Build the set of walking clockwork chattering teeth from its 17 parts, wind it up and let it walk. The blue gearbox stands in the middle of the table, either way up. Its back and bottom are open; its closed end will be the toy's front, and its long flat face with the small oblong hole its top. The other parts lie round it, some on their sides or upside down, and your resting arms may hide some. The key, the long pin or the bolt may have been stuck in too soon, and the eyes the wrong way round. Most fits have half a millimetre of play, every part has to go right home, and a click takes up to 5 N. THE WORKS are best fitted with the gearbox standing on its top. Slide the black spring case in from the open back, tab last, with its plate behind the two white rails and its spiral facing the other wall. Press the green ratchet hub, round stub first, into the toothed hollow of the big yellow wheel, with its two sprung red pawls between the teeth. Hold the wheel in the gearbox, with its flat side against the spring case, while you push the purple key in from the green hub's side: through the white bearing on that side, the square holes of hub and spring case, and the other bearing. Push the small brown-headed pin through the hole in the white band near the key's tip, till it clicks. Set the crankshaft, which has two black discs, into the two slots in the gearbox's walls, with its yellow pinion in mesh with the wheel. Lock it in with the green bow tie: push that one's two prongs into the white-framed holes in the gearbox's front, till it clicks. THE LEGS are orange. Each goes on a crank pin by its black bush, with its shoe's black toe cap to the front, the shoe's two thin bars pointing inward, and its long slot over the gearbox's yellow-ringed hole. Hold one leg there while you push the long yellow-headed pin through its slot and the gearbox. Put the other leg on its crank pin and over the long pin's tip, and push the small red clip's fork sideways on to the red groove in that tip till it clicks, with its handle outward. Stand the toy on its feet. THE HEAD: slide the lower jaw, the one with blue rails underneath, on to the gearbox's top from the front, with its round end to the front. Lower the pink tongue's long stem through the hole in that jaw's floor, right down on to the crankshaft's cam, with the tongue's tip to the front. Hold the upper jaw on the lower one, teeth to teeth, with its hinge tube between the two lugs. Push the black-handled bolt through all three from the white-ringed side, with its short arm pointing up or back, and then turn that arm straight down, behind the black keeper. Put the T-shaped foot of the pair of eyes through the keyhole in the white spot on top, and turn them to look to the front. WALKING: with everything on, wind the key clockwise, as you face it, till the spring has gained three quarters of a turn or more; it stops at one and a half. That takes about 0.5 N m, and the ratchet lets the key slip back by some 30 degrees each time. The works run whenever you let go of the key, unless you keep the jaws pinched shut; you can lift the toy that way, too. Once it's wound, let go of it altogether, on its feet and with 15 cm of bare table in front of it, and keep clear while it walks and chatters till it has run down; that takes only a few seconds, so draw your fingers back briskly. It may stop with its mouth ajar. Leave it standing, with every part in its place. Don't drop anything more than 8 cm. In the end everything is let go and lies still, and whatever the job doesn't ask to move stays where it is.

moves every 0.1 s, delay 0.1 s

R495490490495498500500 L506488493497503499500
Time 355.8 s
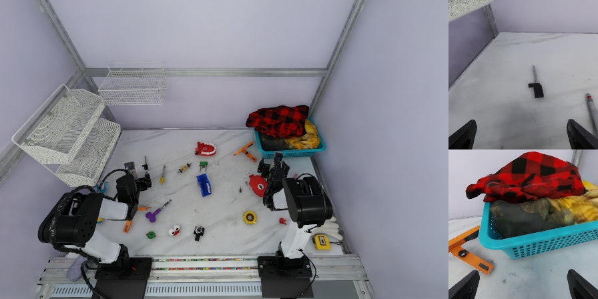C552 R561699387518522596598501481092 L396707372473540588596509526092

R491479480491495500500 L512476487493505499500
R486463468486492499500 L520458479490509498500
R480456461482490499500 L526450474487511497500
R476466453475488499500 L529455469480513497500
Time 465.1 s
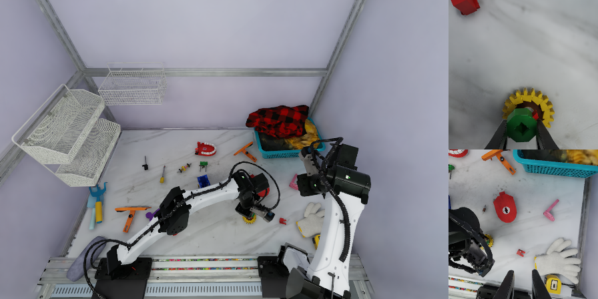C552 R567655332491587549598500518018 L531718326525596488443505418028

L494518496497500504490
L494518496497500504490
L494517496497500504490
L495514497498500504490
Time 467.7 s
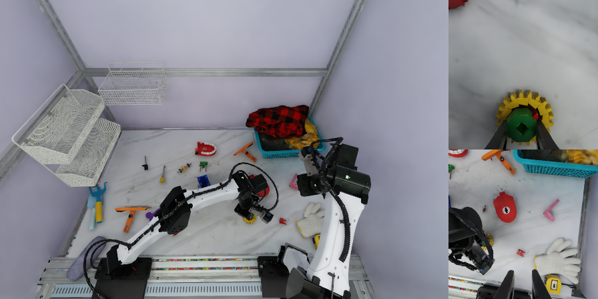C552 R567655332491587549598500518018 L530721326524596485442502418028

L494507501499500506490
L495507501500506504490
L494507498501510502490
L495507498501505502490
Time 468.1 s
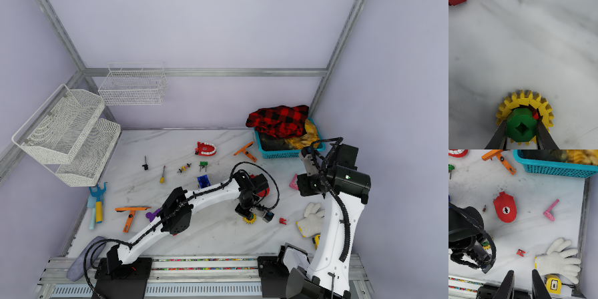C552 R567655332491587549598500518018 L530721326522596484443500418028

L494507498501498503490
L494507498501496504490
L494507499501496504490
L494507500501497504490
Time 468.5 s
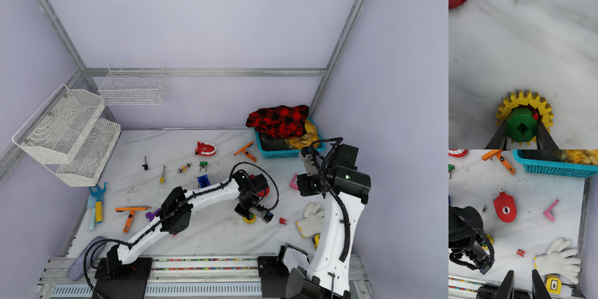C552 R567655332491587549598500518018 L530721326523596484441501419028

L493507500501497504490
L493507500501497504490
L493507500501497504490
L493507500501498504490
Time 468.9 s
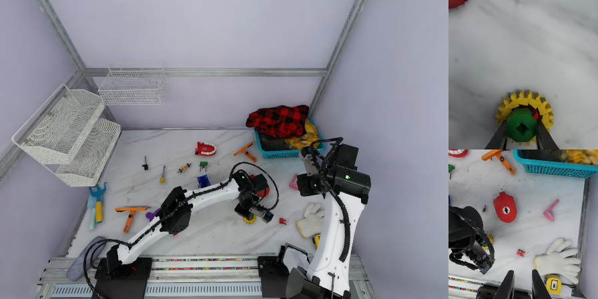C552 R567655332491587549598500518018 L530721326523596484442501419028

L493507500501498504490
L495504501501498503490
L497501501501498502490
L496501501501498502490
L497501500501498502490
L497501500501498502490
L497501500501498502490
L496501501501498502490
L496501501501498502490
L497501500501498502490
L497501500501498502490
L494507500501498504490
L491513499501498506490
L489519499500498507490
L486525499500498509490
L484531498500498511490
L482537497499498512490
L479543497499498514490
L476549497499497516490
L477549496499498516490
L477548496497498516490
L478547497495498517490
L480548496496502514490
L481548493498506511490
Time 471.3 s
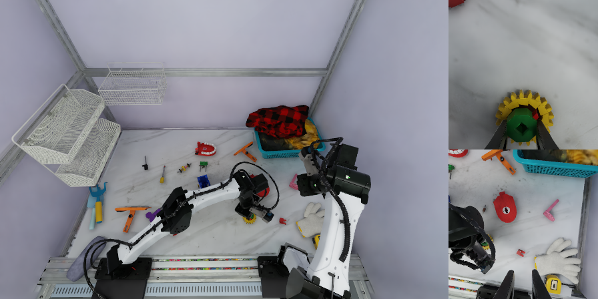C552 R567655332491587549598500518018 L530721326522596483442499419028

L479549493501502511490
L477547494504496512490
L477547497503491516490
L475548498501488520490
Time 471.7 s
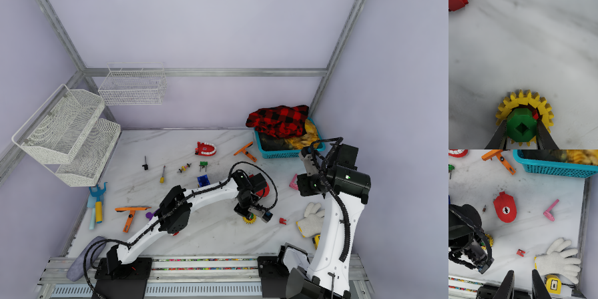C552 R567655332491587549598500518018 L530721326526595483441502419028

L477547498498494521490
L479547498496501519490
L478548496498507515490
L480549495500510510490
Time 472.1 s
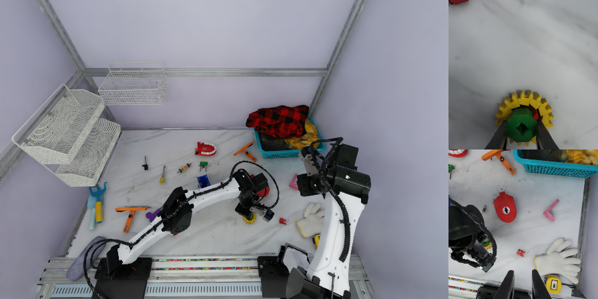C552 R567655332491587549598500518018 L530721326522596482444497417028

L479548494501505511490
L478546497502498514490
L478548497501496516490
L477548496501496516490
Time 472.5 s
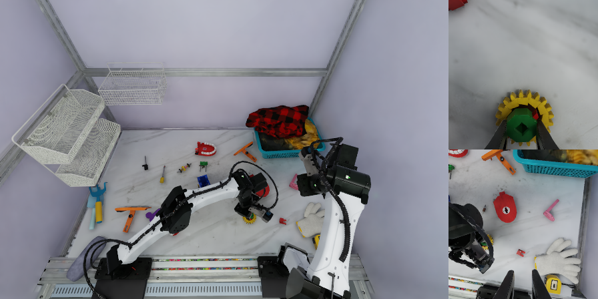C552 R567655332491587549598500518018 L530721326524595482441500419028

L477548496501497516490
L477548496501497516490
L477548496501498516490
L477548496501498517490
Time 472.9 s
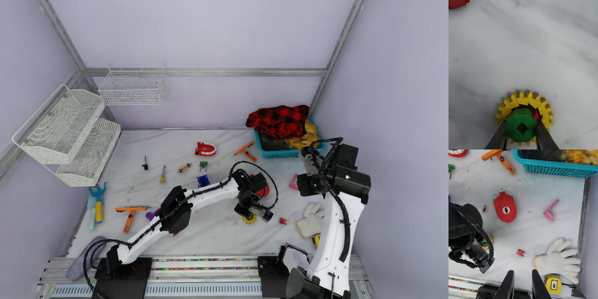C552 R567655332491587549598500518018 L530721326524595482442499419028

L477548496501498517490
L477548496501498516490
L478548497501498516490
L483537498502498513490
L487525498502498510490
L492514499503499506490
L497504500504499503490
L497504500504499503490
L497505500504499503490
L497505500504499504490
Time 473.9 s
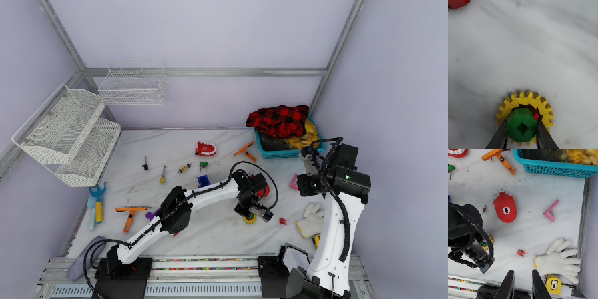C552 R567655332491587549598500518018 L530721326524595482442500418028

L497505500504499504490
L497505501504499504490
L497505500504499503490
L497505500503499503490
L497505500503499504490
L496505500504504504490
L496505500505510505490
L496505500506516505490
L496505499506519505490
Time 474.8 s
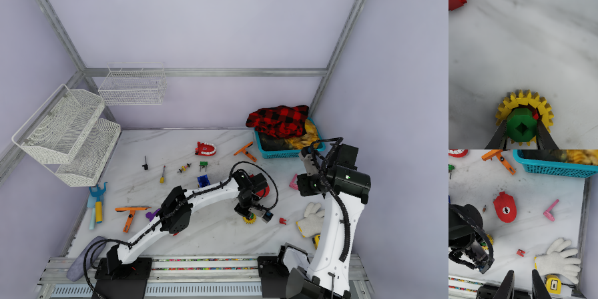C552 R567655332491587549598500518018 L530721326523596482439500421028

L495505499506521505490
L495505498506522505490
L493505497505517505490
L491505496504511505490
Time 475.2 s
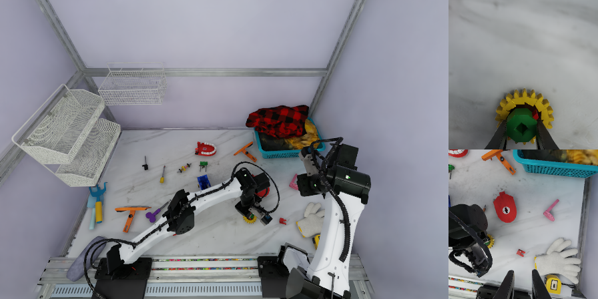C552 R567655332491587549598500518018 L531721326519596482426502433028

L489505495503506505490
L489505495502503505490
L488505494502502505490
L487505494502502506490
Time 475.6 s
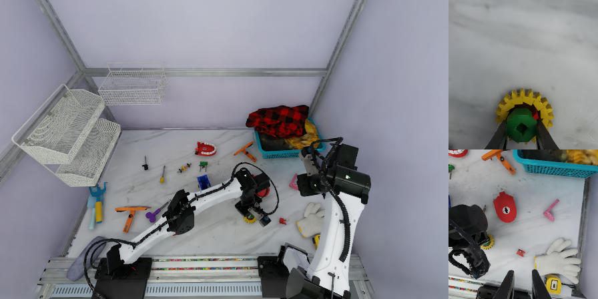C552 R567655332491587549598500518018 L531721326519596482422504438028

L487507494501502506490
L489507495501501506490
L489506495501501506490
L489506495501501506490
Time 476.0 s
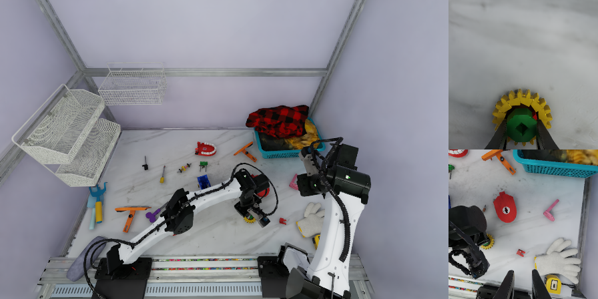C552 R567655332491587549598500518018 L530721326520596482422505438028

L489506495501501506490
L489506495501501507490
L489506495501501507490
L489506495501501507490
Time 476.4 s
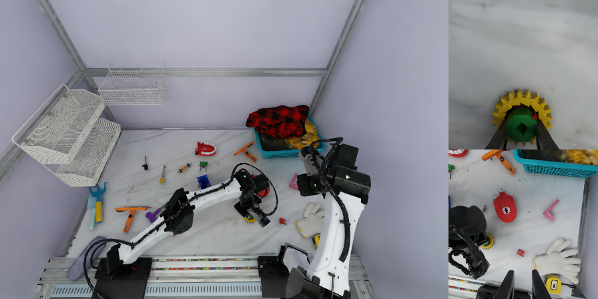C552 R567655332491587549598500518018 L530721326520596483422505438028

L489506495501501507490
L489506495501501507490
L491506496501501506490
L494505497501501506490
L496505498501501506490
L498505499501501505490
L497505498502501504490
L496505498502501504490
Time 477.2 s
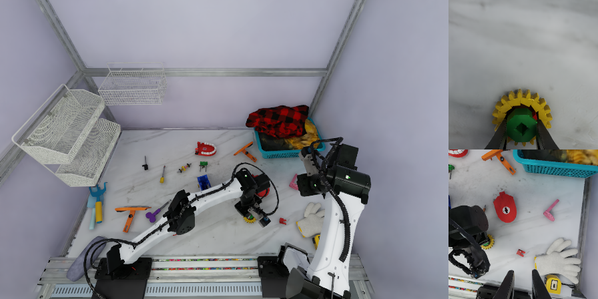C552 R567655332491587549598500518018 L530721326518597482421503438028

L497505498502501503490
L497505498502501503490
L498505499502501503490
L497505499502501503490
L498504499502501503490
L498504499502501503490
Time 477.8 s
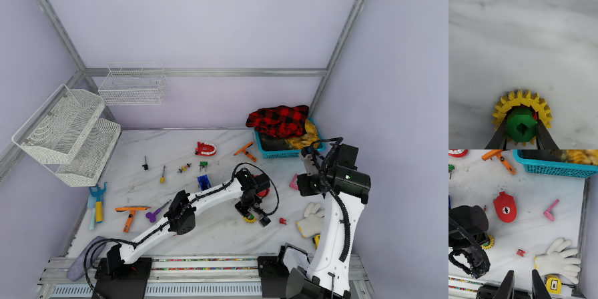C552 R567655332491587549598500518018 L530721326518597482421503438028

L498505499502501503490
L496510498502501504490
L494515498502501505490
L491520498502501507490
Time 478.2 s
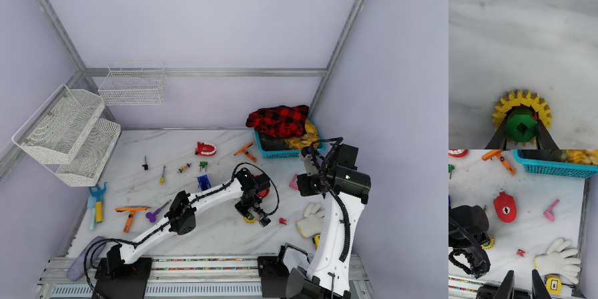C552 R567655332491587549598500518018 L530721326517597481421502438028

L489525498501501509490
L487529497501501510490
L486534497501501511490
L484539497501501513490
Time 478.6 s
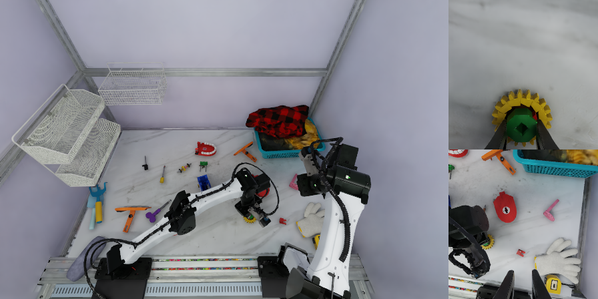C552 R567655332491587549598500518018 L530721326517597481421502438028

L481544497500501514490
L480549496500501515490
L478554496500501516490
L480554498502501515490
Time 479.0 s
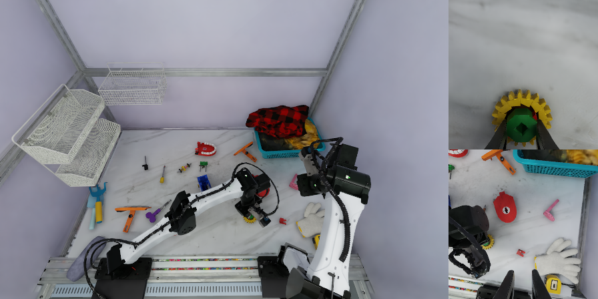C552 R567655332491587549598500518018 L530721326517597481421502438028

L482553501504501514490
L478553495504505518490
L474555489504510523490
L470556486499506523490
L467556484494501521490
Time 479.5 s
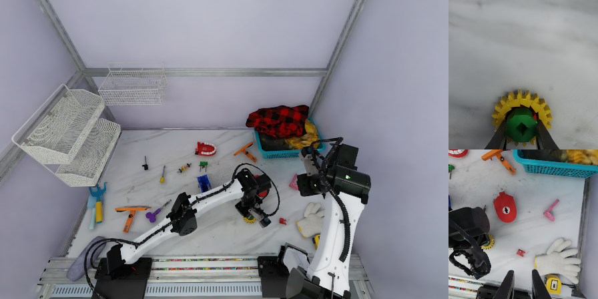C552 R567655332491587549598500518018 L530721326515597483420502440028

L472553490493495514490
L478552497494490509490
L481552500499495510490
L485553503504501514490
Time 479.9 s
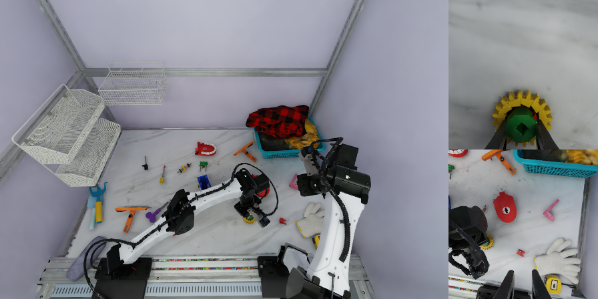C552 R567655332491587549598500518018 L530721325519596481422503438028

L481554499505506519490
L478555495505507521490
L476556493505509522490
L475556491504510522490
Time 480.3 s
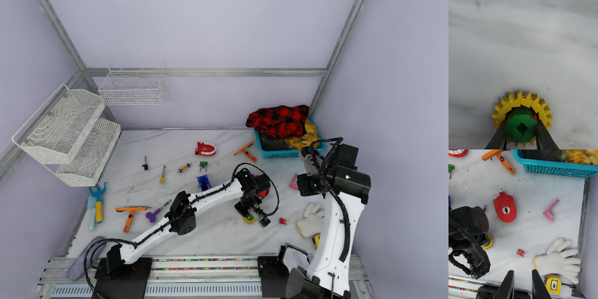C552 R567655332491587549598500518018 L530722325515597482421501439028

L476554494501505519490
L478553496498500515490
L480552498496497513490
L480552498496497513490
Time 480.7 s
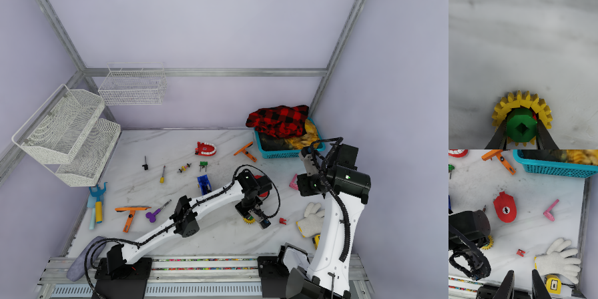C552 R567655332491587549598500518018 L530722325514598484419502441028

L481553496497498513490
L481553495497498513490
L481551496498498513490
L482551497499499513490
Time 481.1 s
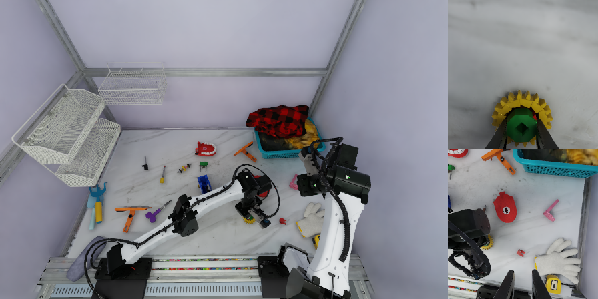C552 R567655332491587549598500518018 L530722325515597483420501440028

L481553497499499514490
L480553497498499515490
L480553497498499515490
L485540497499499511490
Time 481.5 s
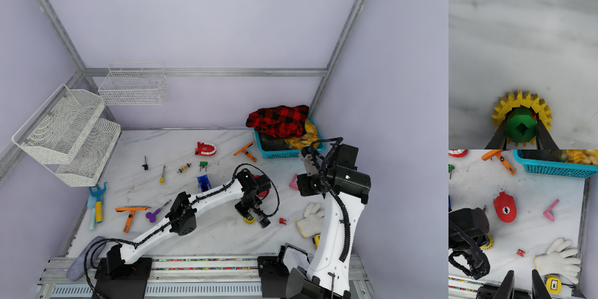C552 R567655332491587549598500518018 L530722325515597482420502440028

L490527497500499508490
L495514499501499504490
L500503501501499500490
L499503500
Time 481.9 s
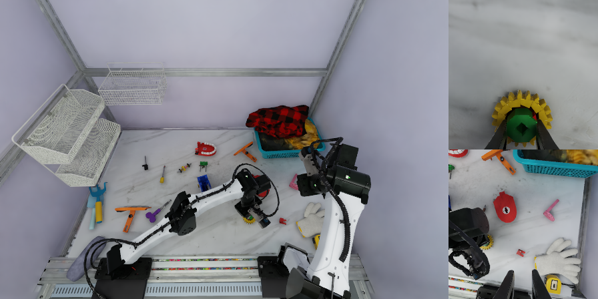C552 R567655332491587549598500518018 L530722325516597482420502440028

L499504500
L499504500
L498504500
L498504500
L499504500
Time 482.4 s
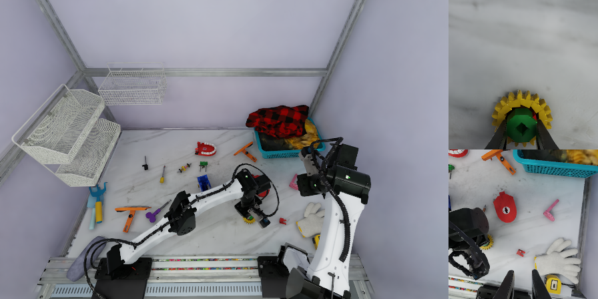C552 R567655332491587549598500518018 L530721325516597482420502440028

L499504499
L499504499
L499503500
L499501500
L499500500500500501490
L500499500
L501500500
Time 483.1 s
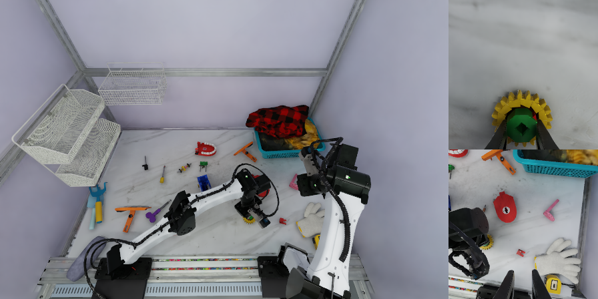C552 R567655332491587549598500518018 L530721325516597482420502440028

hold
hold
hold
L501499501500500499514
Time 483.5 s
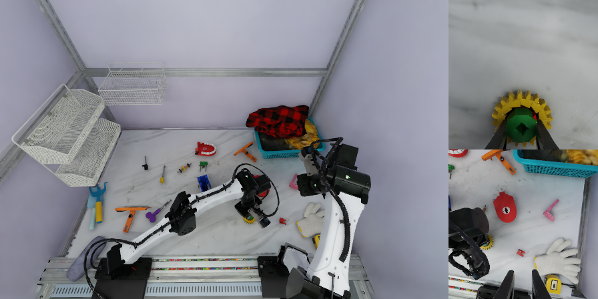C552 R567655332491587549598500518018 L530721325516597482420502440028

L501499501500500499512
L500500501500500499511
L497500498
L497500498
